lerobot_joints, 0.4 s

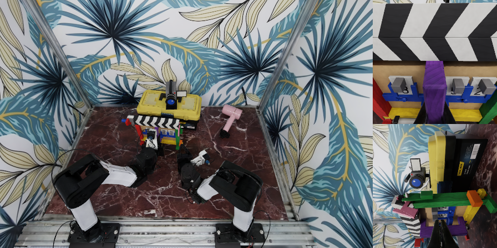R joints 53 104 29 75 45 90, 334 -57 161, 99 15 -2, -2 1 -100, 0. L joints -44 103 39 56 -38 -6, 392 70 153, 99 -10 -14, -10 -99 1, 16. Camera -109 -63 898, 62 -1 -79, 0 -100 2
{"right_j1.pos": 53.2, "right_j2.pos": 103.8, "right_j3.pos": 28.8, "right_j4.pos": 75.3, "right_j5.pos": 45.0, "right_j6.pos": 90.2, "right_grip.pos": 0, "left_j1.pos": -43.7, "left_j2.pos": 103.5, "left_j3.pos": 38.8, "left_j4.pos": 55.9, "left_j5.pos": -37.7, "left_j6.pos": -5.9, "left_grip.pos": 17}

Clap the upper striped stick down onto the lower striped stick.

{"right_j1.pos": 53.8, "right_j2.pos": 107.3, "right_j3.pos": 30.7, "right_j4.pos": 78.2, "right_j5.pos": 45.6, "right_j6.pos": 88.5, "right_grip.pos": 0, "left_j1.pos": -43.7, "left_j2.pos": 103.5, "left_j3.pos": 38.5, "left_j4.pos": 55.3, "left_j5.pos": -37.5, "left_j6.pos": -5.8, "left_grip.pos": 0}
